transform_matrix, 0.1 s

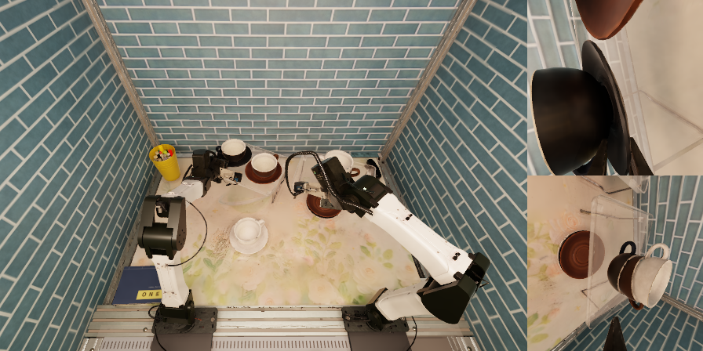R 326 -159 290, 71 -11 -70, 69 -10 72, 0. L 557 211 159, 82 -37 -44, -38 23 -90, 18. Camera -132 57 892, 65 -1 -76, -1 -100 0
right matrix: 0.150 0.691 0.707 0.326 0.989 -0.103 -0.110 -0.159 -0.003 0.715 -0.699 0.290; gripper: 0.000
left matrix: -0.431 -0.381 0.818 0.557 -0.901 0.231 -0.367 0.211 -0.049 -0.896 -0.442 0.159; gripper: 0.018

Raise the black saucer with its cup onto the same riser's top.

right matrix: 0.149 0.691 0.707 0.326 0.989 -0.101 -0.109 -0.159 -0.004 0.715 -0.699 0.290
left matrix: -0.437 -0.571 0.695 0.539 -0.900 0.283 -0.332 0.212 -0.007 -0.770 -0.638 0.120
